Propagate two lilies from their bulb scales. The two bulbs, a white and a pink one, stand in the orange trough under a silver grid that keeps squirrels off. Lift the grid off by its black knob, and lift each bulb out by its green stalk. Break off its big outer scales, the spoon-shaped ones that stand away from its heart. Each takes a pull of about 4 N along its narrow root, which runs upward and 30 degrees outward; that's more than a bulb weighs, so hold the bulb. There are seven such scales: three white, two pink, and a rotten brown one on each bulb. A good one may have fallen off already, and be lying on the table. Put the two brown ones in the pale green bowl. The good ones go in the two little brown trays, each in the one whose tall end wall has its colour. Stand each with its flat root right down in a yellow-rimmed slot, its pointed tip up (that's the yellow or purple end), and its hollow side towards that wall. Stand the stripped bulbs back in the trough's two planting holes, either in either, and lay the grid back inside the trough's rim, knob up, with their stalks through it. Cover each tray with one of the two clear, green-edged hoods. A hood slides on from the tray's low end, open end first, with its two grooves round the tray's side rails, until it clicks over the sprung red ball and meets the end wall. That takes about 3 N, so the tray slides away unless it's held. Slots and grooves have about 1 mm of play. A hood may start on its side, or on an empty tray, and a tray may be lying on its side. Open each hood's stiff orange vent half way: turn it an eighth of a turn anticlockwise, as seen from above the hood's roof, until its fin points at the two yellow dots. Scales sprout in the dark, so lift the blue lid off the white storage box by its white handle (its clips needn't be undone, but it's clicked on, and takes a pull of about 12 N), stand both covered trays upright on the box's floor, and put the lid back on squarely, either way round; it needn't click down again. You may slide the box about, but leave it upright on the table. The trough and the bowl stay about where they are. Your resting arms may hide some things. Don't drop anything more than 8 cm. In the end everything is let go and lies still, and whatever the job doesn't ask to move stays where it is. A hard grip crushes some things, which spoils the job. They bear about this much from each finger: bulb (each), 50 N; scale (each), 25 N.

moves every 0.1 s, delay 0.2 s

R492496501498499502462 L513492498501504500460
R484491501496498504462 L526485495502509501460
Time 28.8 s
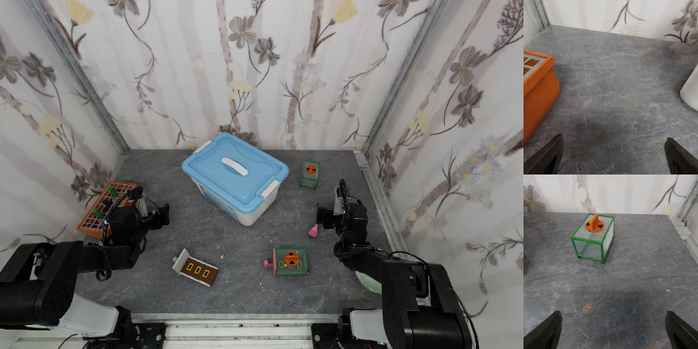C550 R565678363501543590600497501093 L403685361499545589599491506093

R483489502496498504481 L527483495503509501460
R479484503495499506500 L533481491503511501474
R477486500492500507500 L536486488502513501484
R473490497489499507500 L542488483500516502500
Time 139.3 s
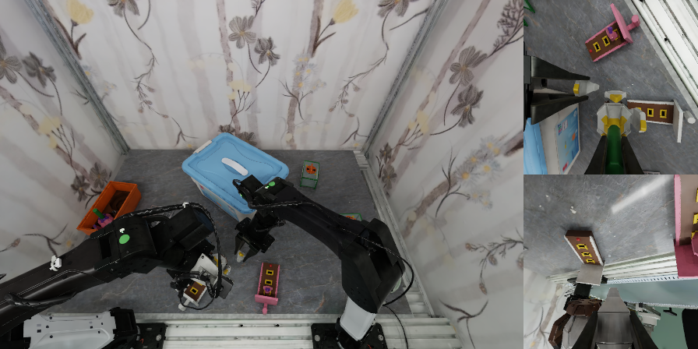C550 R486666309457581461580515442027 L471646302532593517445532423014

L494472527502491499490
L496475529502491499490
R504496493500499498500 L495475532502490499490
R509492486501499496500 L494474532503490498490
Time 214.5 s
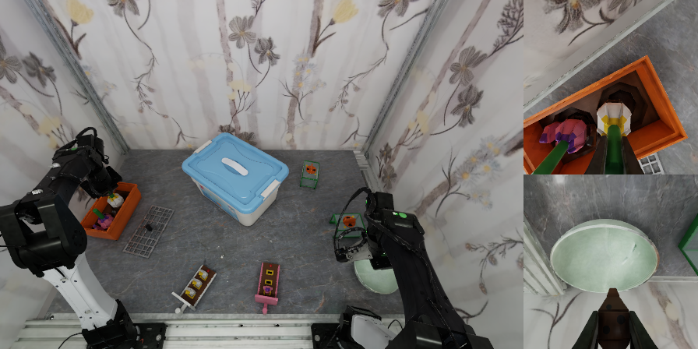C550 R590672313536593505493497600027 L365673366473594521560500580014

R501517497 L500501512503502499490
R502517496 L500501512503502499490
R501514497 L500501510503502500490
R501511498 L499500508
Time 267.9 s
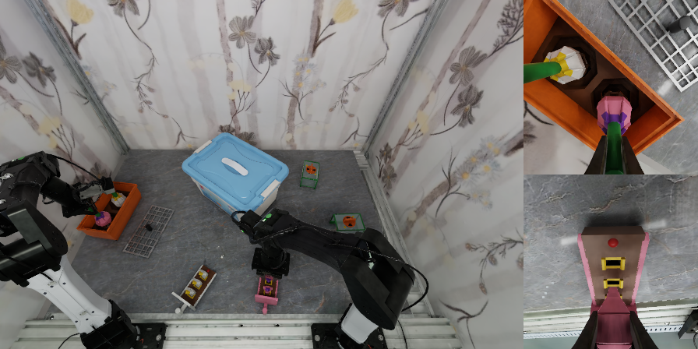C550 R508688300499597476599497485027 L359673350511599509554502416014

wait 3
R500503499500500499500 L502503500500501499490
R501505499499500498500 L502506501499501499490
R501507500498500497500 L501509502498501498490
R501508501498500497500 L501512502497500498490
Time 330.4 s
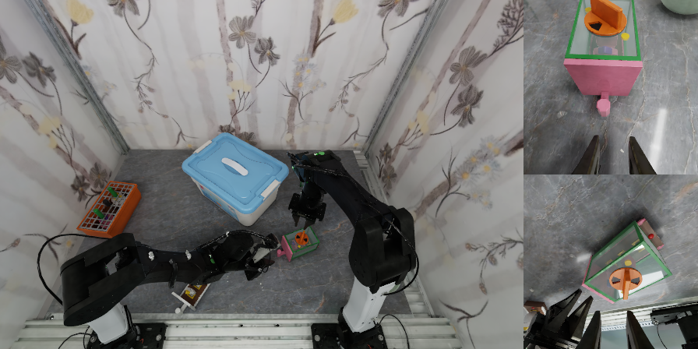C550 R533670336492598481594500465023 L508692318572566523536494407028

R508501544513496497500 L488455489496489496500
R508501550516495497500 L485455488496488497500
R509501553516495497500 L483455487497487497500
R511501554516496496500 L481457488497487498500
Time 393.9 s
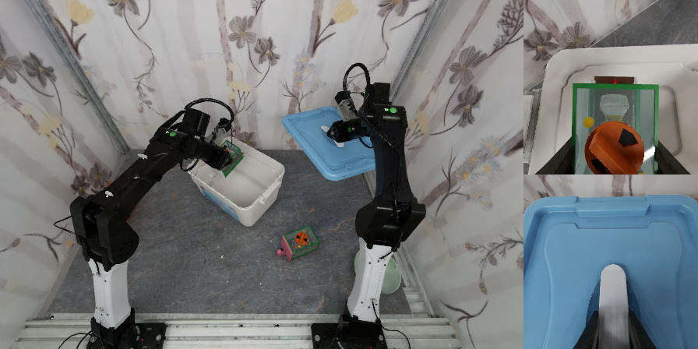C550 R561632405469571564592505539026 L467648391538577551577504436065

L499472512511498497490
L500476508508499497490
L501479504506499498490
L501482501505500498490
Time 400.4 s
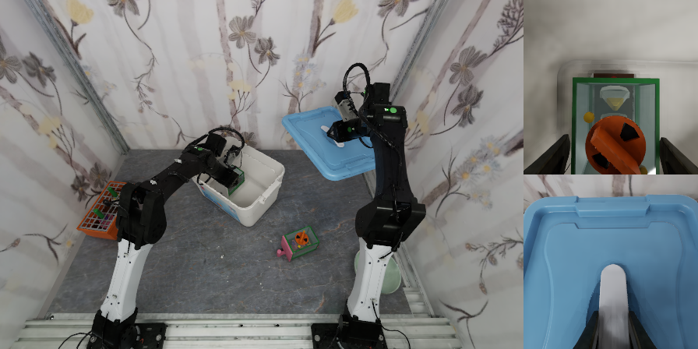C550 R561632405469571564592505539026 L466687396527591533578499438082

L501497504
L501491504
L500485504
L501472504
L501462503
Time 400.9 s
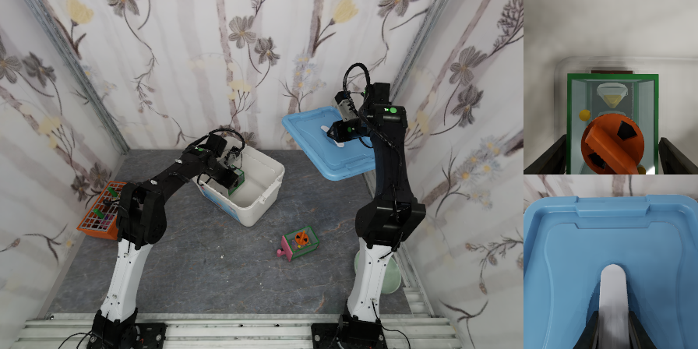C550 R561632405469571564592505539026 L466687396527591532578499438082

L500451502503499498500
L499449498503499498500
L497442493505499497500
L496430491508499496500
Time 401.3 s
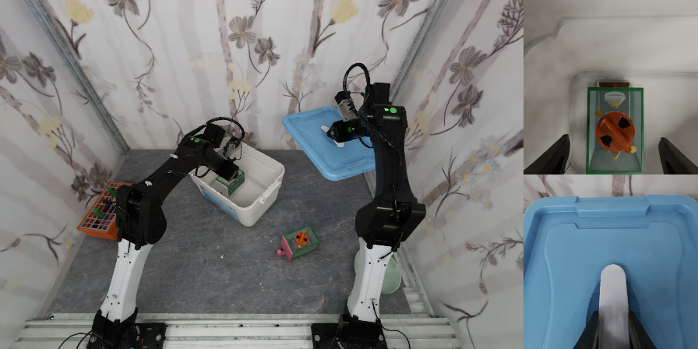C550 R561632405469571564592505539026 L467675398528589536578500438082

L497419490514500493500
L499406491520500490500
L500425494517500491500
L516450493513502493500
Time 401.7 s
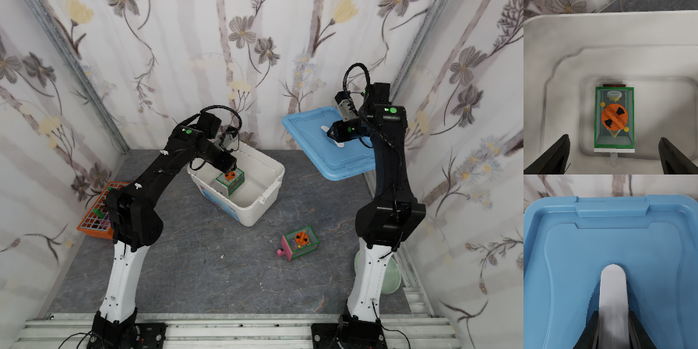C550 R561632405469571564592505539026 L466659396530586541578502438082

L531479491507505495500
L543497485503507496500
L533499488502505497500
L530493488503504496500
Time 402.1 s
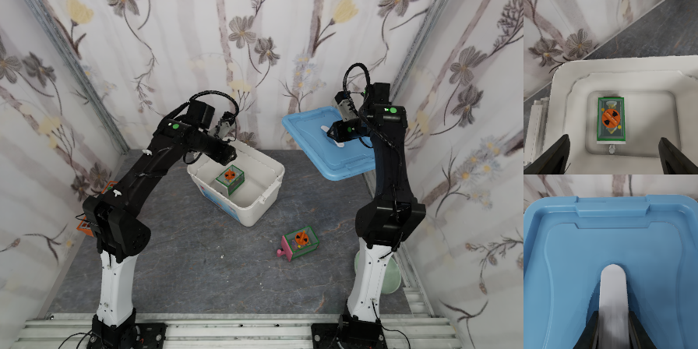C550 R561632405469571564592505539026 L471644392536579550576506435082

L529486488505503495500
L533484485505504495500
L528482487505503495500
L530478484506504494500
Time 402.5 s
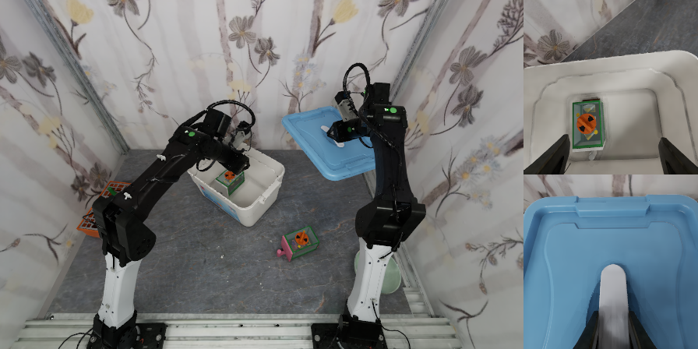C550 R561632405469571564592505539026 L483648386540580545571505429082

L528477482505504494500
L531477479505504494500
L525477484505503495500
L526478481504503495500
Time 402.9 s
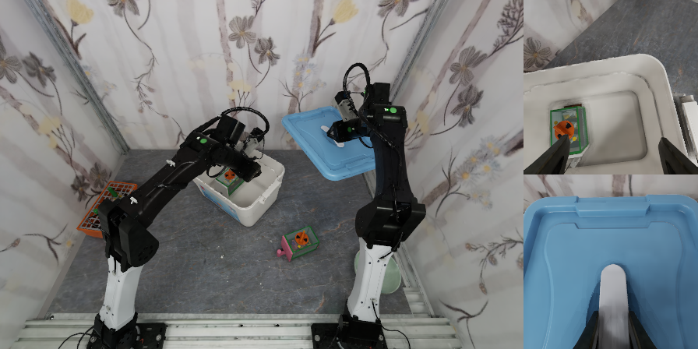C550 R561632405469571564592505539026 L492648380544579543566504425082

L526479479503503495500
L528478476503504495500
L523478480503503495500
L523478478503504495500
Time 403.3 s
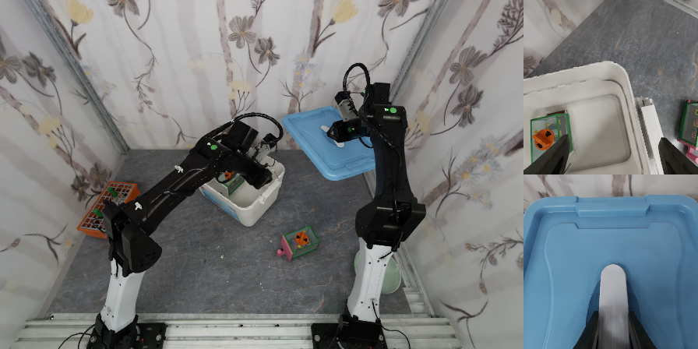C550 R561632405469571564592505539026 L501647373547579540561504421082

L522477476503503495500
L525477472502504496500
L520477477502503496500
L520485476501503497500
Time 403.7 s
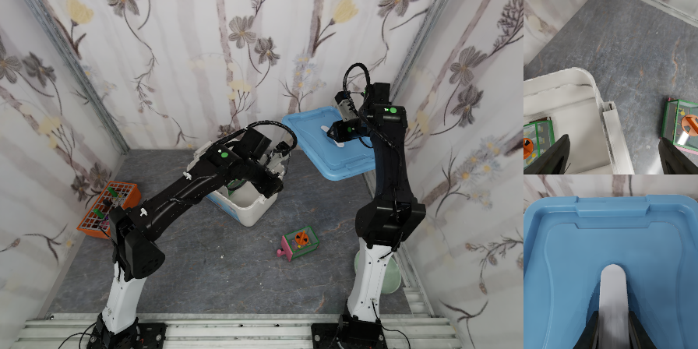C550 R561632405469571564592505539026 L510647365550579536556503417082

L519496477500503498500
L521504474499503499500
L517505479499503500500
L517510480499503500500
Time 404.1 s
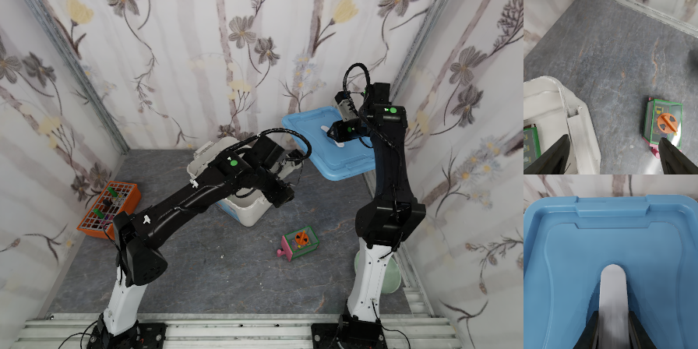C550 R561632405469571564592505539026 L518646356552579532550503413082

L516516483498502501500
L516526482497502502500
L514521487
L514527488497501502500
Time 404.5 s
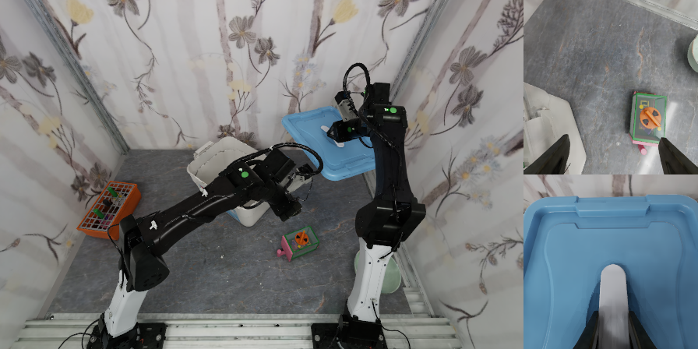C550 R561632405469571564592505539026 L523651347551582527545502411082

L514531489497501503500
L515537488497501504500
L512537490497501504500
L510538489497500504500
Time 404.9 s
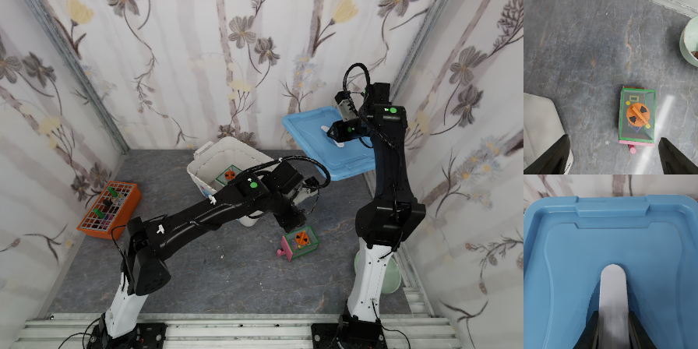C550 R561632405469571564592505539026 L526657341549584523541500409082

L509533492497500503500
L508528494498499502500
L509525495498500502500
L507524495
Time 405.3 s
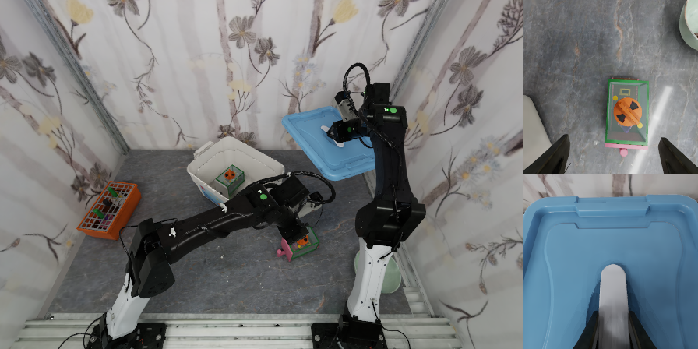C550 R561632405469571564592505539026 L528667336545587518539499408082

L507522496499499502500
L505521497
L505518499499499501500
L504518499
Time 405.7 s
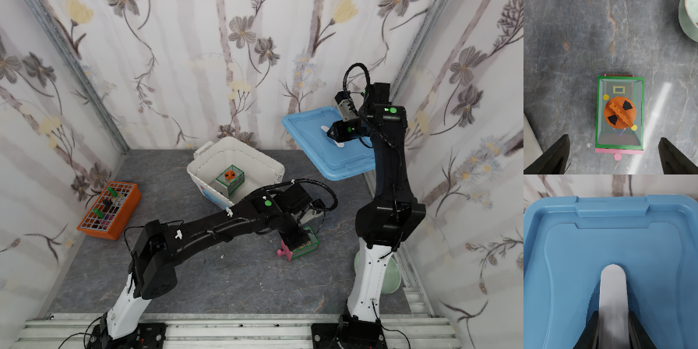C550 R561632405469571564592505539026 L529671333543589516537499407082

L504517500499499501500
L505518499
L505515499
L504514500
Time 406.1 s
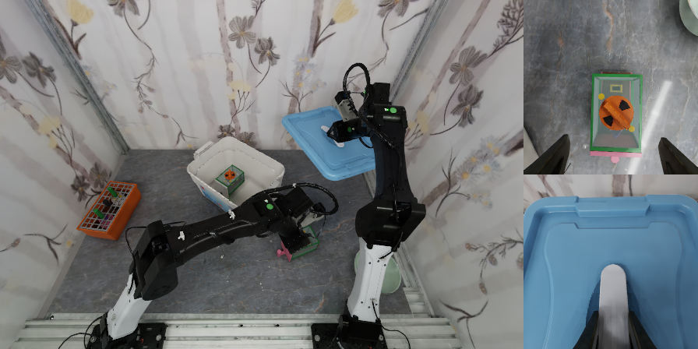C550 R561632405469571564592505539026 L529674332542589516537499407082

L503512502
L503511503
L503511503
L503511504
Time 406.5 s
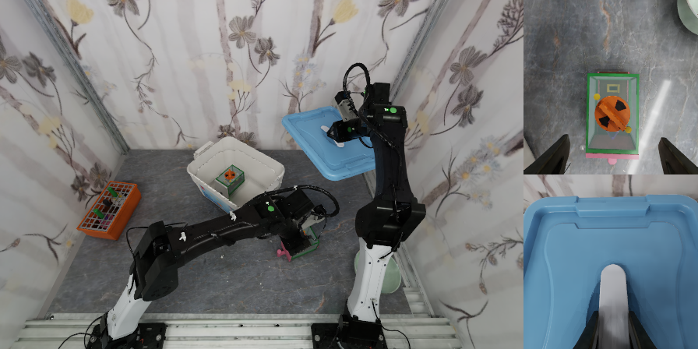C550 R561632405469571564592505539026 L530675331542589515536499407082

L502510503
L501507502
L500503501
hold
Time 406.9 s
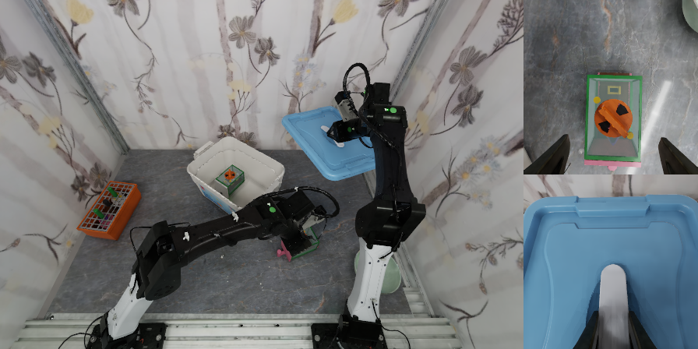C550 R561632405469571564592505539026 L530677331542590515537499407082

hold
hold
hold
hold
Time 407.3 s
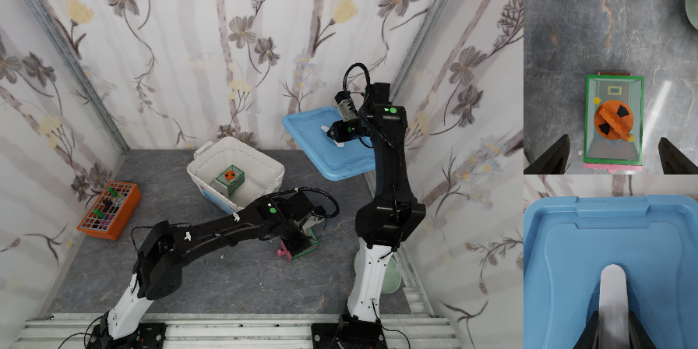C550 R561632405469571564592505539026 L530678332542590516538499407082

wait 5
L502507501500501501500
L504514502
L505516502
L505519502
L505518502
L505516502
L505514502500501500500
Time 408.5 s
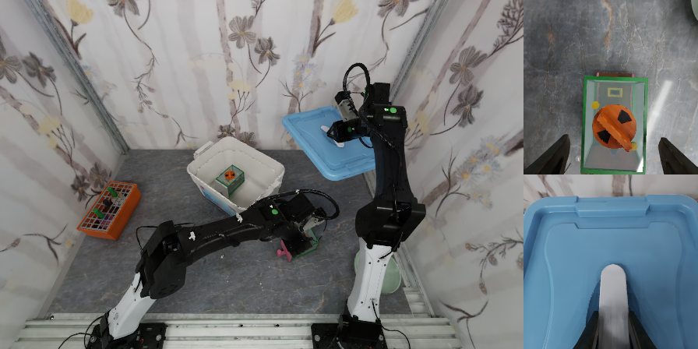C550 R561632405469571564592505539026 L531681332541590515538498407082

L505514502
L504512501
L504513501
L503513501
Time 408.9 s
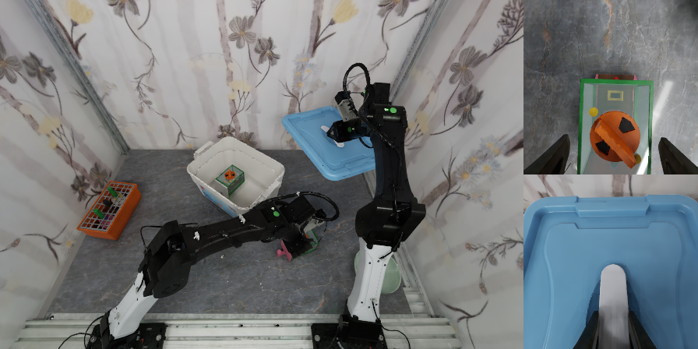C550 R561632405469571564592505539026 L532684332541590515538498407082

L503511500
L502509500499502500495
L502507500499502500495
L501506499
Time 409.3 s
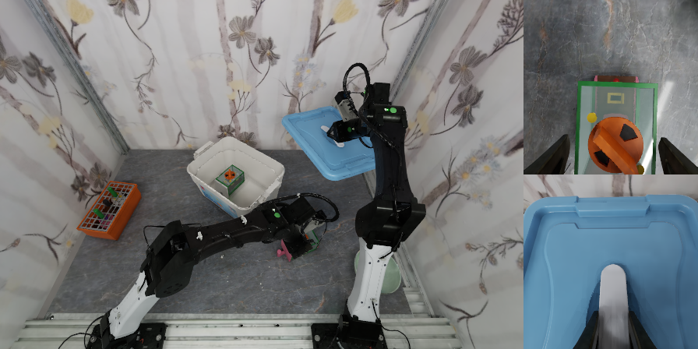C550 R561632405469571564592505539026 L533686333541590515538498407081

L501506499
L501506499
L501505499
L501504498500501500492
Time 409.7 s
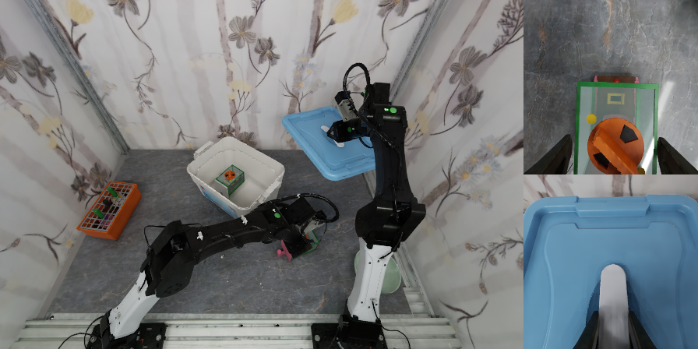C550 R561632405469571564592505539026 L533687333541590515537499407078

L501501499500501500492
hold
hold
L501498500
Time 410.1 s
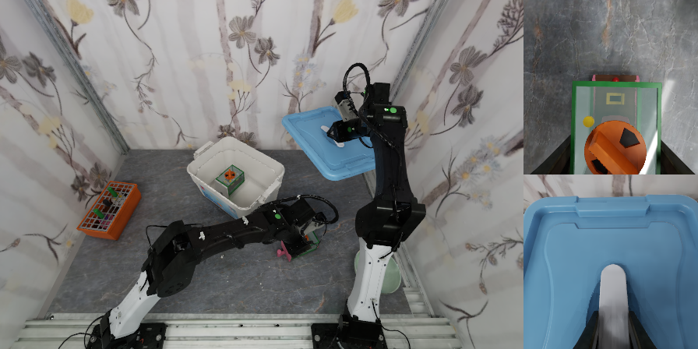C550 R561632405469571564592505539026 L533688333541590515536499407071

hold
L501498500500499500479
L501498500500499500479
L501498500500499500485
